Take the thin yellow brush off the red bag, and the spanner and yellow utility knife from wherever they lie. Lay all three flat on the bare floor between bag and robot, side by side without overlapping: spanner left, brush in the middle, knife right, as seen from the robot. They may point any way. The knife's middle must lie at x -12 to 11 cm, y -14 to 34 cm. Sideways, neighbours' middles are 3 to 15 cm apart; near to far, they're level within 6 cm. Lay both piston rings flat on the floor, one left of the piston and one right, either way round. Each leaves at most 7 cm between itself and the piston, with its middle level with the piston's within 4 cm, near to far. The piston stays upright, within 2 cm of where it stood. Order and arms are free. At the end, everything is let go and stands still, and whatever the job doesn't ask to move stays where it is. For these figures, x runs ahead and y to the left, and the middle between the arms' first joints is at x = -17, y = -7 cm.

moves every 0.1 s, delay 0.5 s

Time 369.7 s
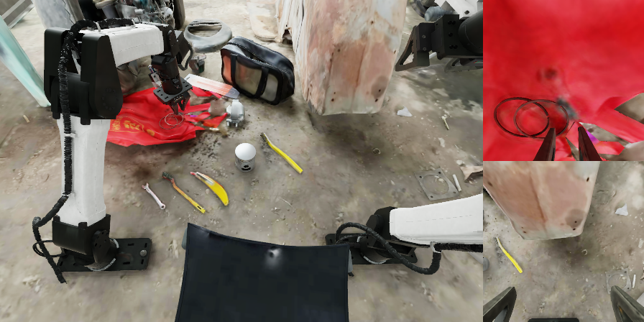C558 R588563346499589545600501500093 L447634386496600502569501572023

L503510501
L503511501
L503512501
L500500500500500500500
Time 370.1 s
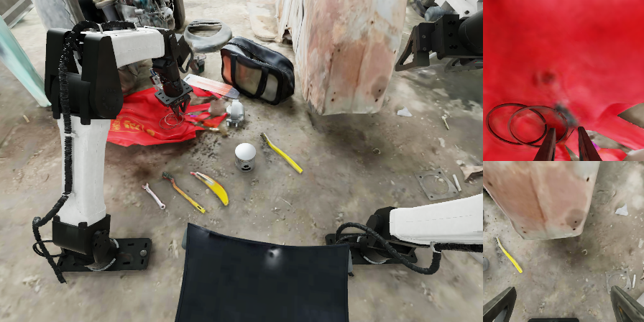C558 R588563346499589545600501500093 L447636386496600503569501572023

L500500500
hold
hold
L501500502501500500477
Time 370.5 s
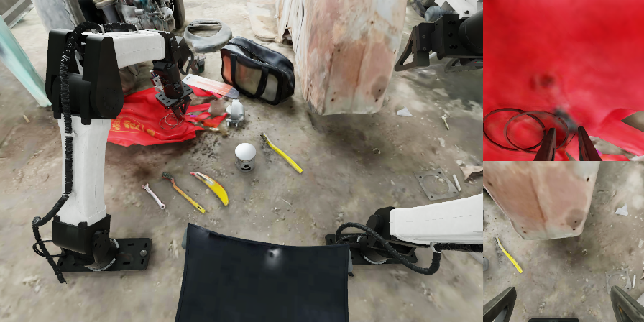C558 R588563346499589545600501500093 L447638386496600503569501572023

L501500502501500500477
L501501501501500500493
hold
hold
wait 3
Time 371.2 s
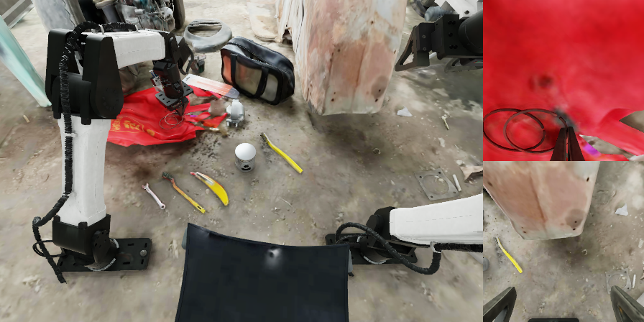C558 R588563346499589545600501500093 L447638387496600503569500572002

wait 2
L501493500
L502485499
L515474492
L528463486
L548453476500501500498
L567443468501503499498
L578438467504509498498
L578437467505514498498
L577441467506521497498
L575447467505527497498
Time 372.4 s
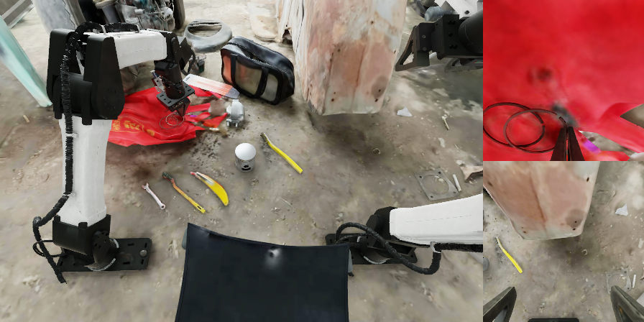C558 R588563346499589545600501500093 L450637384496600501570502572002

L574456464505533497498
L575465464505538497498
L574482460505541498498
L573493458505543499498
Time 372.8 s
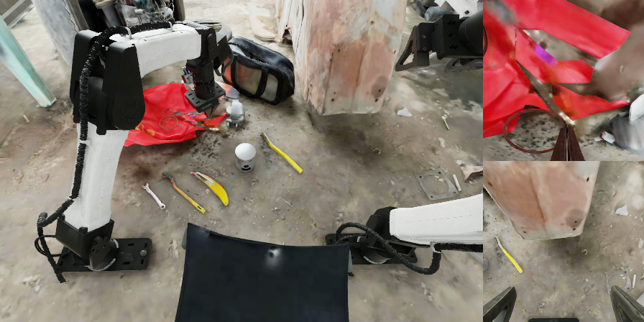C558 R588563346499589545600501500093 L477627375497600503580500560002

L570500454505543500498
L569500454505542500498
L553510450503538502498
L536522446501534504498
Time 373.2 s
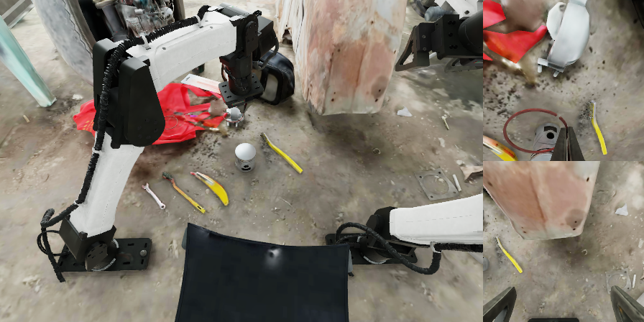C558 R588563346499589545600501500093 L504614366506599513595490529002

L510534448497527508498
L502530457497523506498
L504512475500516500498
L508499487502511496498
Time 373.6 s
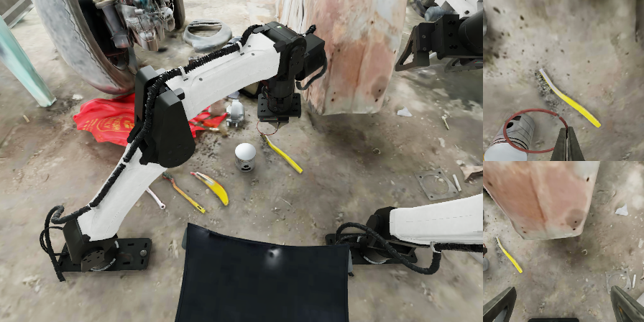C558 R588563346499589545600501500093 L528615352513598515598489485002

L512491498503506493498
L511495500502504494498
L510499500502503495498
L509502499501503496498
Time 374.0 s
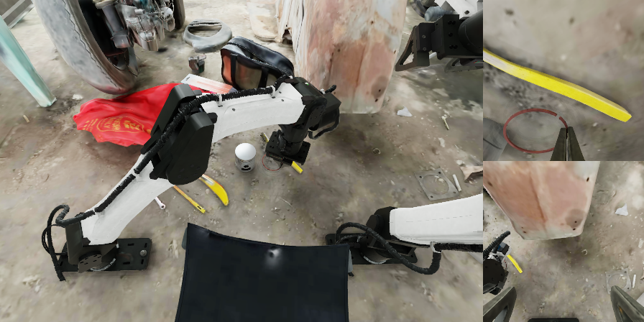C558 R588563346499589545600501500093 L529636332498600503591503458002

L509505499501502496498
L509507499501502497498
L509507499501502497498
L509507499501502497498
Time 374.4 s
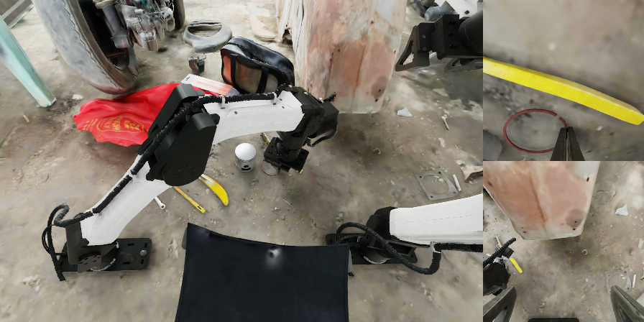C558 R588563346499589545600501500093 L529638331498600503589503454002

L509507499501502497498
L509507499501502497498
L509507499501502497498
L509507499501502497498
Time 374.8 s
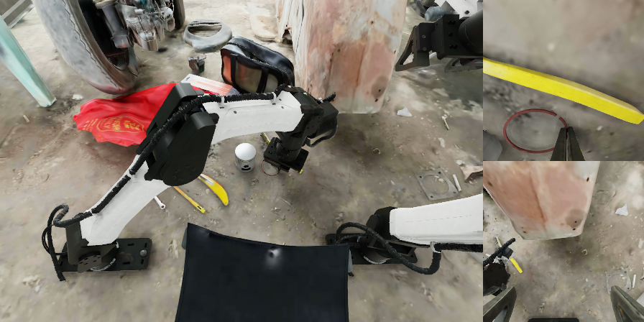C558 R588563346499589545600501500093 L529638331498600503588503453002

L509507499501501497498
L509507499501501497498
L506503500501501497498
L504500501501501497498
L504500501501501497514
L504499500501501498507
L505492499500502498507
L505484499
L503470507501501498500
L502455514501501497500
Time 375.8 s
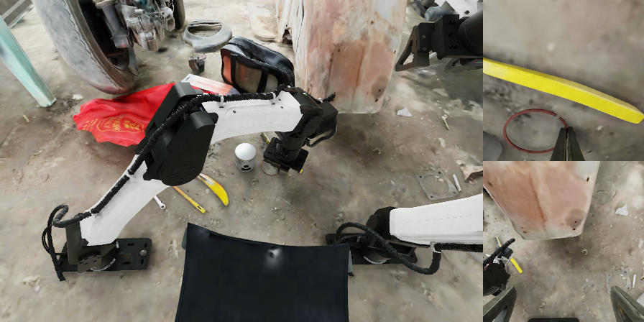C558 R588563346499589545600501500093 L529638331499600504588502453003

L490445531501503498500
L473446545500505500500
L448460551498508504500
L431472548497511506500
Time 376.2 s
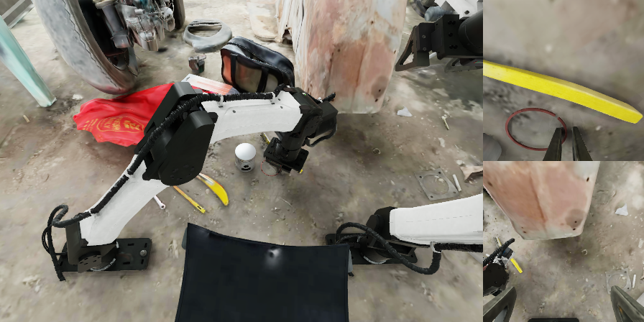C558 R588563346499589545600501500093 L530638331500600504588502452011

L419484535496516507500
L418479526498520503500
L423470523502522497506
L432467529506523491506
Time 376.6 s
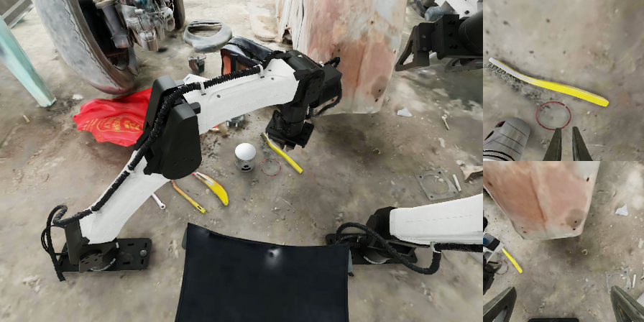C558 R588563346499589545600501500093 L529621343508599508587497450011

L434474532507524491506
L432483532506524492500
L431489533505524493500
L430489533506523494500
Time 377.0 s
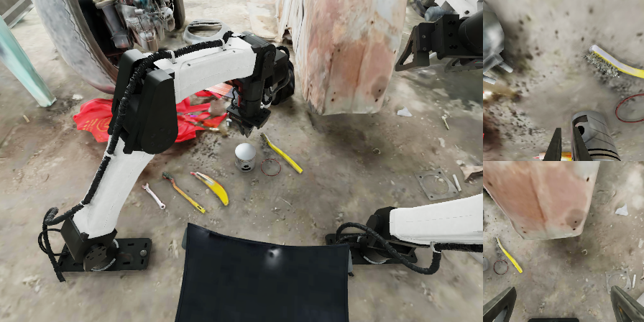C558 R588563346499589545600501500093 L500625355495600498582503443013

L433486537507522494506
L434485538507521494506
L442486539507518495500
L449490539506515496500
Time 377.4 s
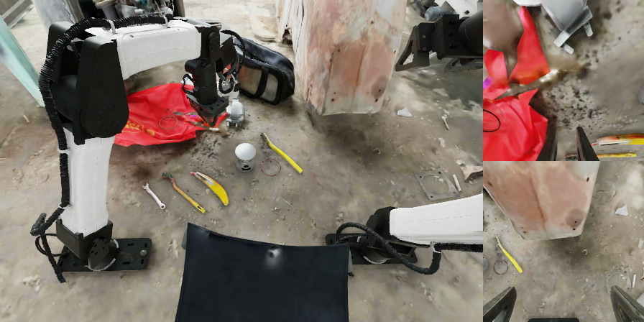C558 R588563346499589545600501500093 L474623363498600498571500430019

L467500533505511497500
L481513521502509497500
L495516510500507497500
L502514508502505497500
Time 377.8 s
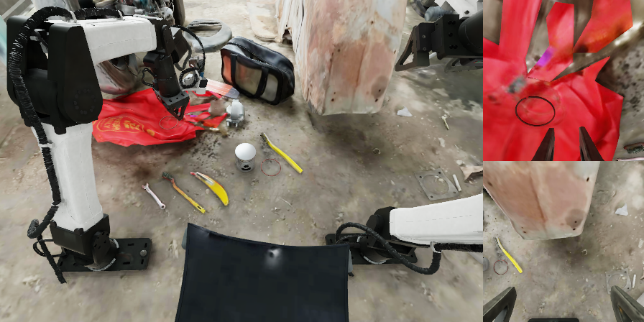C558 R588563346499589545600501500093 L448625373500600498561498421025

L505510506502503497500
L504508504501502498500
L505504504
L504502503
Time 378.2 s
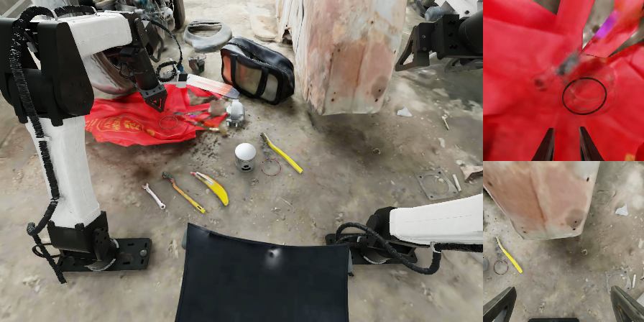C558 R588563346499589545600501500093 L434627381501600501555500416025

L504501502
L504501501
L504501501
L504501501
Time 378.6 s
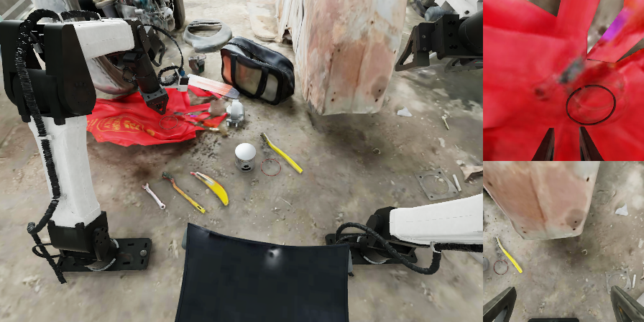C558 R588563346499589545600501500093 L435630382502600502552501415025

L504501500
L504501500
L504501500
L504501500
L504501500
L504501500
L503500500
L502498501
L501498501
L501497501
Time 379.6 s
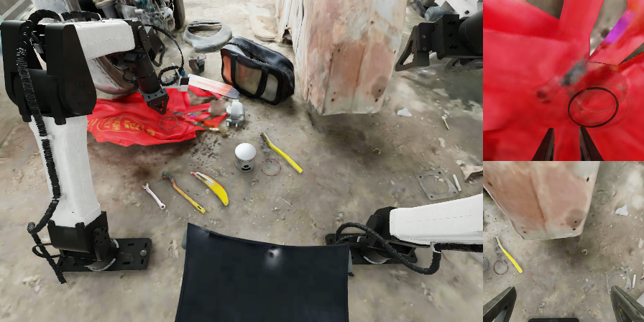C558 R588563346499589545600501500093 L435631383502600503552501415025

L500498501
L500498501
L500498501
L500498501
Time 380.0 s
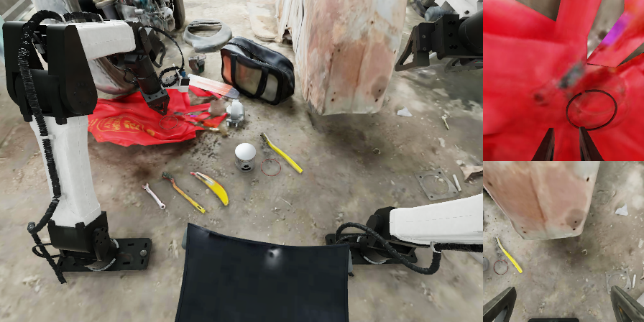C558 R588563346499589545600501500093 L435631383503600502552500414025

L500498501
L500498501
L500498501
L500498501
L500498501
L501501501
L501504501
L501506501
L501509502
L501511501
L501512501
L501513500
L501515498
L500516497
L500516497
L501515497
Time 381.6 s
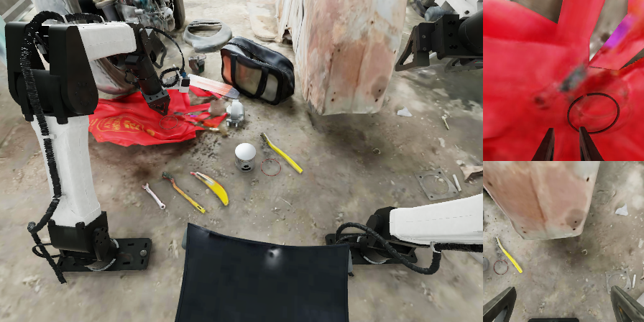C558 R588563346499589545600501500093 L435632383504600503551500414025

L501515497
L501515497
L501516498
L501515497
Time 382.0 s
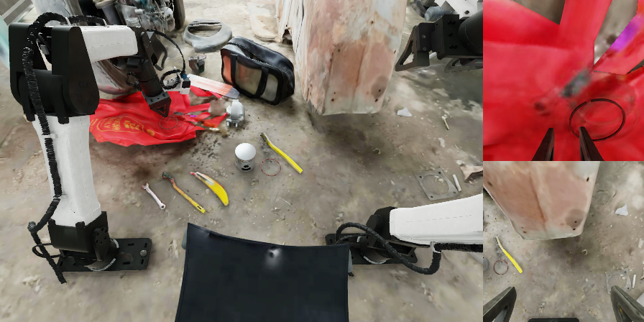C558 R588563346499589545600501500093 L435635384504600503551501414025

L501516497
L500500500500500500500
L500500500
hold
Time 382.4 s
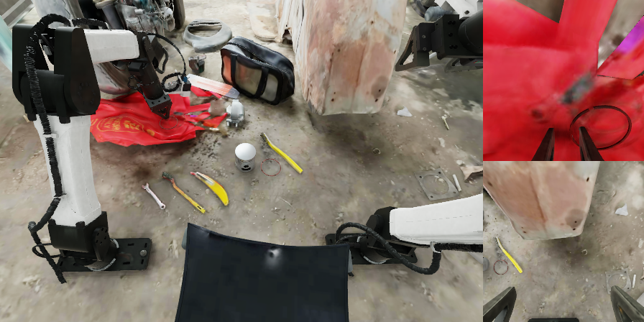C558 R588563346499589545600501500093 L435637384504600503551501414025

hold
L500501501501500500474
L500501501501500500474
L500501501500500500492
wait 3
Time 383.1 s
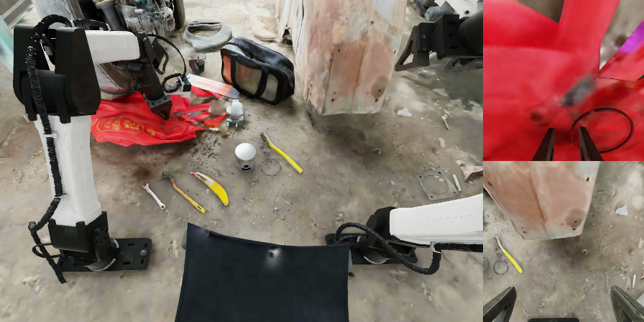C558 R588563346499589545600501500093 L435637384504600503551501414008

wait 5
L501493500
L501486499
L514477495500498500498
L527470488499497500498
L547466473499494500498
L561460462500490500498
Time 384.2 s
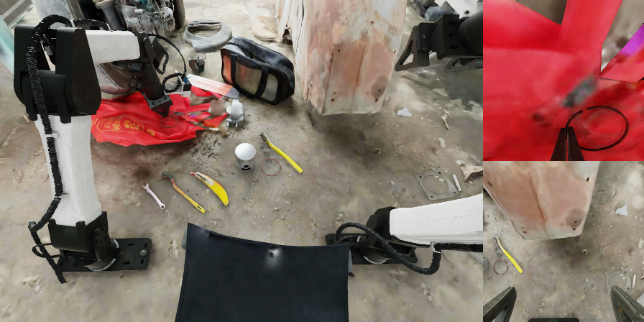C558 R588563346499589545600501500093 L436637384504600503551501414002

L562459445501485500498
L555461432501481500498
L544474425501479500498
L539485427503477500498
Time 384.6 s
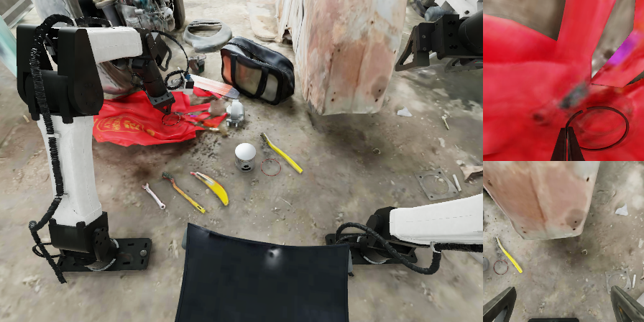C558 R588563346499589545600501500093 L440635384504600503551501414002

L534498438504479500498
L533506450506482500498
L523513471507485499498
L514517485508488499498
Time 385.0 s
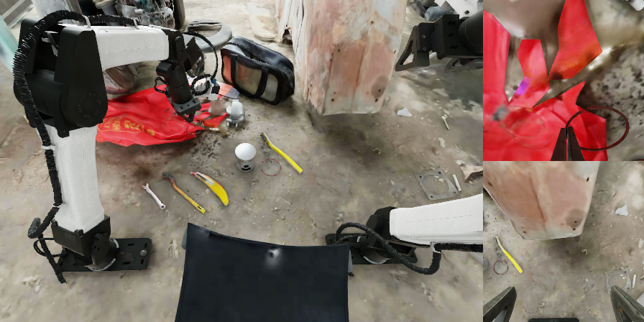C558 R588563346499589545600501500093 L462628367504600500556498417002

L506514498509490498498
L501511505509492498498
L500508507508494498498
L499507506506496499498
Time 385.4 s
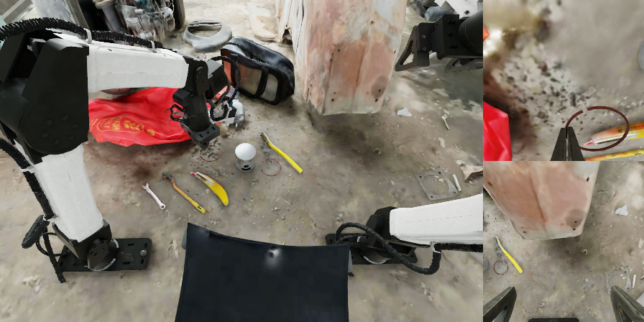C558 R588563346499589545600501500093 L475631344502600496565496424002

L498507505505496500498
L496508503504497501498
L494507501503497502498
L493507500503497503498
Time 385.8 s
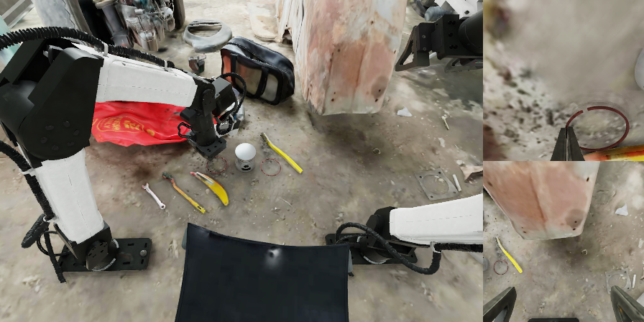C558 R588563346499589545600501500093 L478637340503600498569497428002

L493507500503497503498
L493507499503497502498
L493507499503497502498
L493507499503497502498
